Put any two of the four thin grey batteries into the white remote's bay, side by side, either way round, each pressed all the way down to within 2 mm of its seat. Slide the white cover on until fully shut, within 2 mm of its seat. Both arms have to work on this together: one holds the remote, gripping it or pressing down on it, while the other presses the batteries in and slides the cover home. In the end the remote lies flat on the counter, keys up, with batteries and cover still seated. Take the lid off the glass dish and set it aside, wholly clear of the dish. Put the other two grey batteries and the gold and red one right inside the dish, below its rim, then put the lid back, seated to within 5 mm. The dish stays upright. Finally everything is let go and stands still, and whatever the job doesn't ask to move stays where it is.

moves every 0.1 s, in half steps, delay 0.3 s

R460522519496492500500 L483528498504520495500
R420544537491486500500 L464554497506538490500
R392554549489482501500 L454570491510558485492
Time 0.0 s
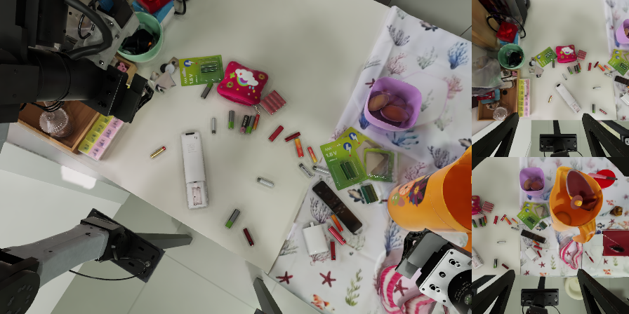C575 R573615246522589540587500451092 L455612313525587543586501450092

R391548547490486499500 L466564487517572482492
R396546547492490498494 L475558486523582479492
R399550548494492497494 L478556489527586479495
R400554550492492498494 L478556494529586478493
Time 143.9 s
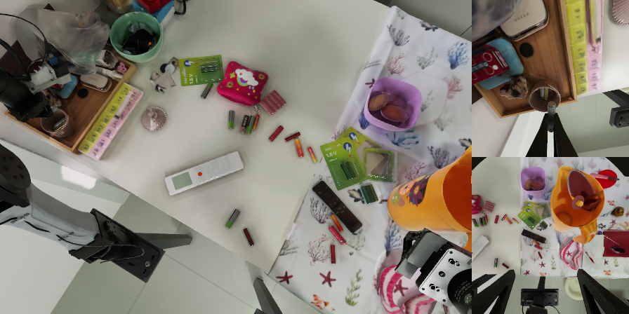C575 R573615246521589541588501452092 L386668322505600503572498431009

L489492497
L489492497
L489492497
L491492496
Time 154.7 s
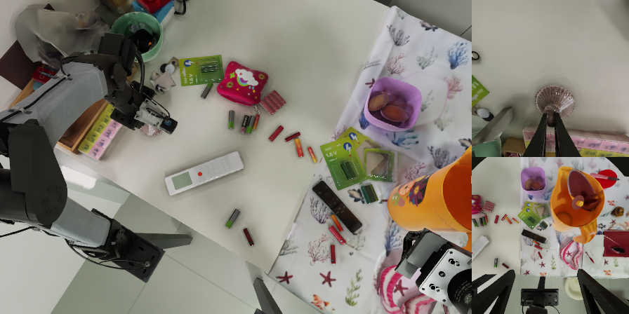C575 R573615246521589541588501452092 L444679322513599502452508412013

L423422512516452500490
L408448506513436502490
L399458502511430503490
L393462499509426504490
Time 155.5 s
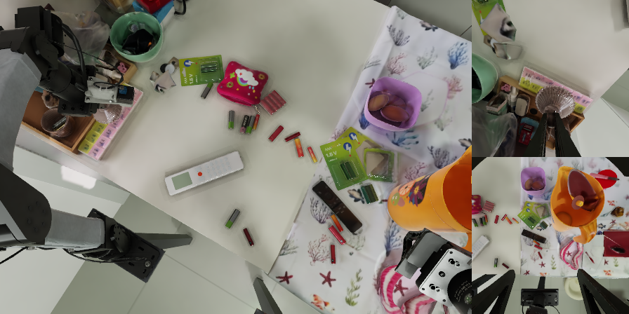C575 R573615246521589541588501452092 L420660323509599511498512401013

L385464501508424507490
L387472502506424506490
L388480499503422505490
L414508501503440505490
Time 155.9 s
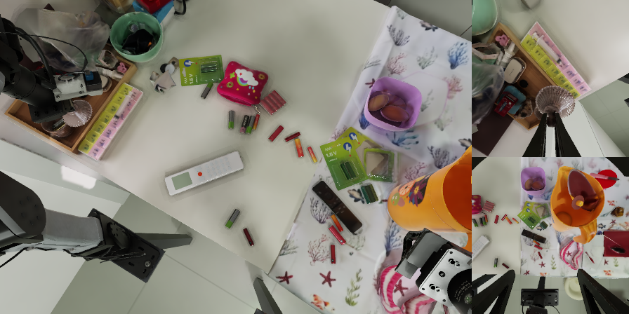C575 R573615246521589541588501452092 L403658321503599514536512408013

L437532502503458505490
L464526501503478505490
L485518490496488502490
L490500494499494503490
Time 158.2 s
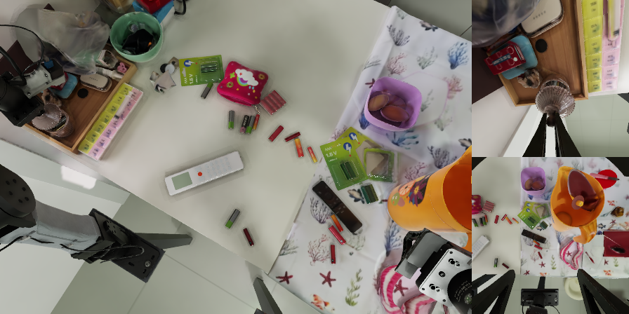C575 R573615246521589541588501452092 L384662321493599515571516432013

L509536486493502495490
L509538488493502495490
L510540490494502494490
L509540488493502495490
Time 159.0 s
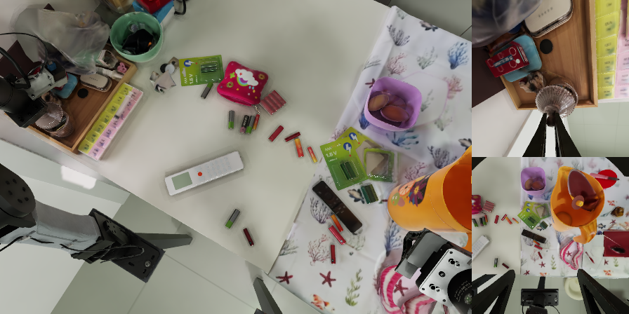C575 R573615246521589541588501452092 L383667322491598518571519433013

L509528488493502495490
L511528487492502493490
L509524491493502495490
L506516494
L505508497
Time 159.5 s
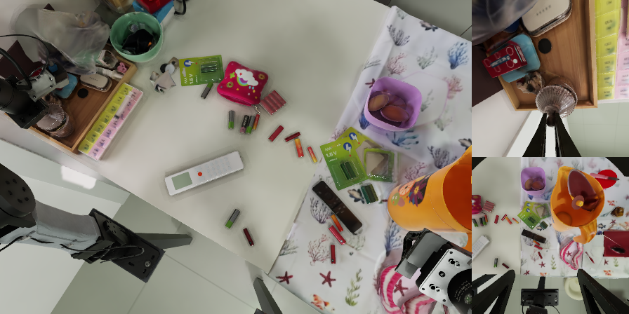C575 R573615246521589541588501452092 L383668322491598517571518432013

L504504500
L504504498
L504504498
L504504498
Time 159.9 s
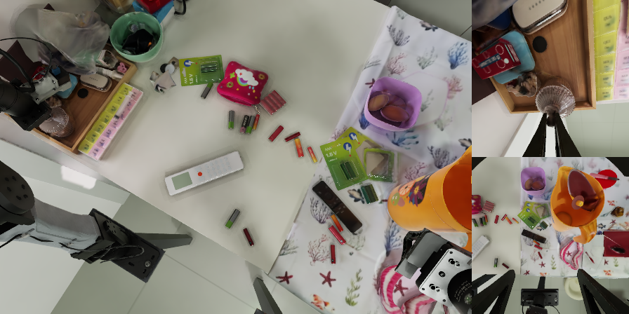C575 R573615246521589541588501452092 L384670321493599515572516432013

L504504498
L502504499
hold
L502502499
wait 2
L502502499499500498526
L500500500499500498526
L498498501500500500519
L496490505
L495466507
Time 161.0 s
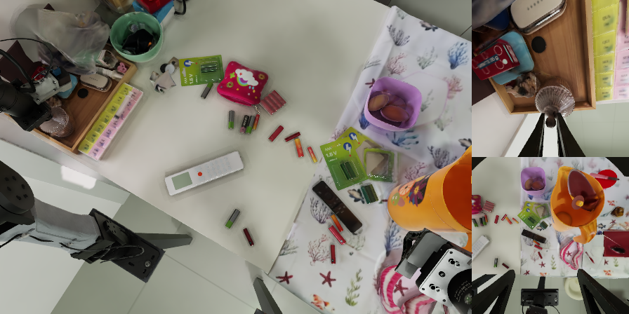C575 R573615246521589541588501452092 L384671320494599513571514431037

L496442509
L504402512509498504506
L508368519515498506506
L542364514525492505535
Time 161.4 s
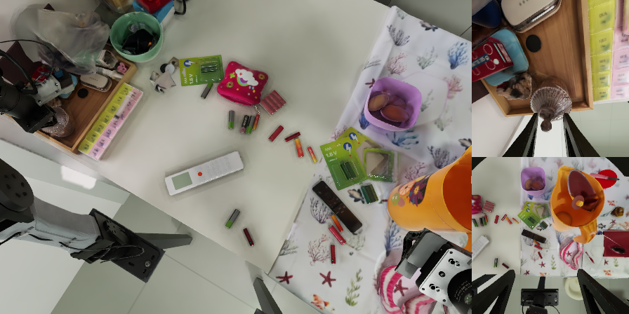C575 R573615246521589541588501452092 L386671318497600509571509431037

L572366516535490506533
L601376509537486501532
L609390500533482494518
L613402494530480488509
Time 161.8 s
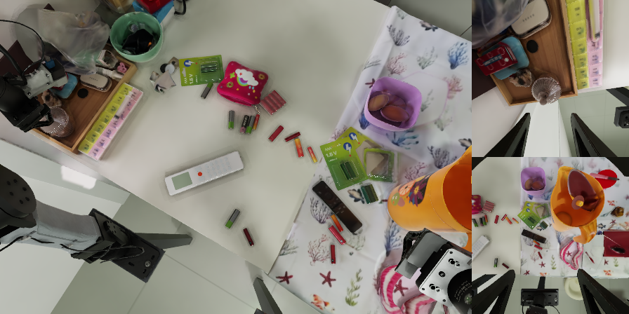C575 R573615246521589541588501452092 L390658318497599511572510431067

L613408491528478485500
L614408488526478481500
L614406488526478477500
L612398492528478476500
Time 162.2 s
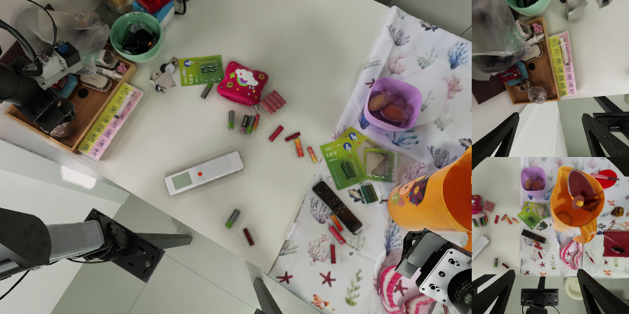C575 R573615246521589541588501452092 L408643318499597524574516435092

L613390494529478473500
L613390491525478471500
L612392489521478468500
L611394488519478464500
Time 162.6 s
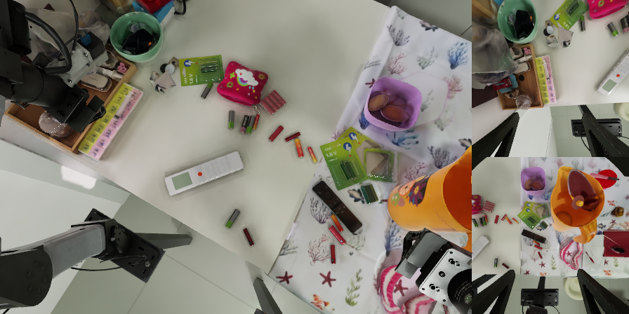C575 R573615246521589541588501452092 L428633315508595530578513439092

L612394485519478463500
L571420489514480472500
L531446495508482482500
L504468498506484490500
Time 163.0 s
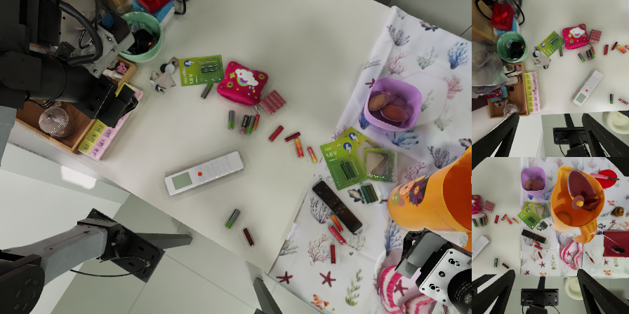C575 R573615246521589541588501452092 L450619313521590538582505443092

L498470501508490493500
L498470501509492495500
L499470503510494497500
L500476500508496498500
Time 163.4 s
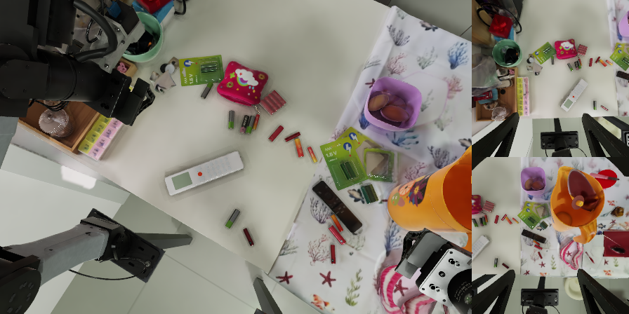C575 R573615246521589541588501452092 L454616312524589539585500448092

L499484498506498499500
L496490497
L496492497
L496492497
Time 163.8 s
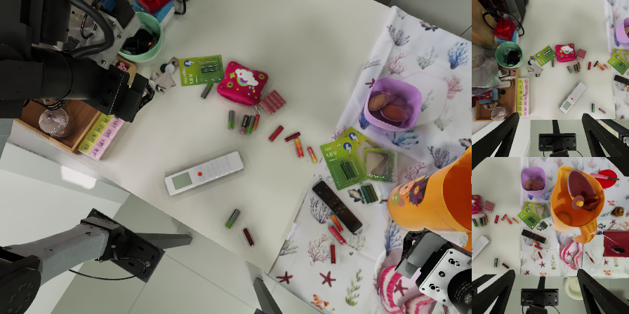C575 R573615246521589541588501452092 L455613313525587542586499450092

L497494499
hold
hold
hold
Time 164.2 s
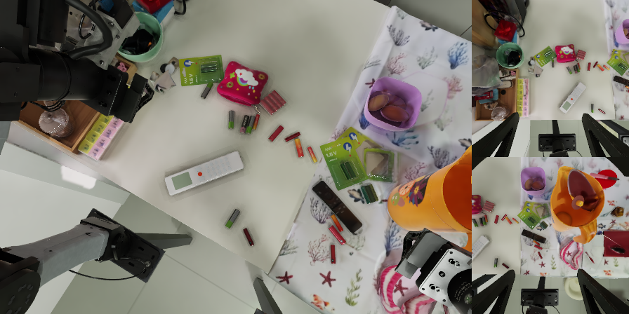C575 R573615246521589541588501452092 L455612312525587543587500450092

hold
hold
hold
hold
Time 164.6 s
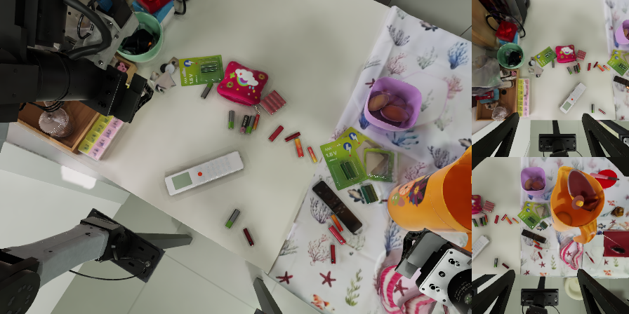C575 R573615246521589541588501452092 L455612312525587543587500450092

hold
hold
hold
hold
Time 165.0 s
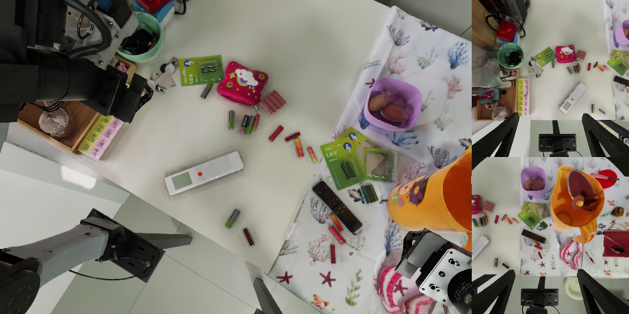C575 R573615246521589541588501452092 L455612312525587543587500450092

hold
hold
hold
hold
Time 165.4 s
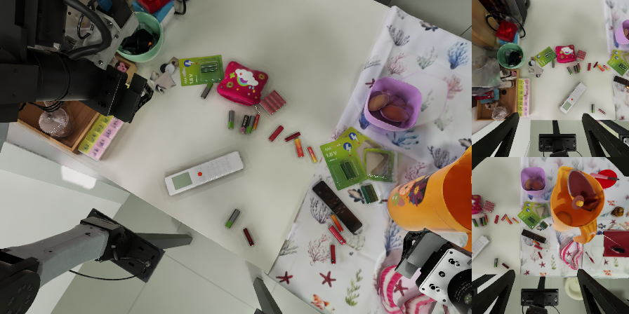C575 R573615246521589541588501452092 L455612313525587543587500450092

done
